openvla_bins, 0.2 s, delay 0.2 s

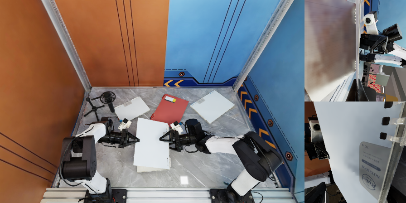R 68 224 837, -92 22 31, 38 60 71, 94. L -80 205 810, 95 18 25, 30 -58 -75, 2. Camera 890, 0 -63 -77

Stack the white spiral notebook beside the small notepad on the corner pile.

129 130 131 128 128 128 91 107 120 123 140 120 123 157
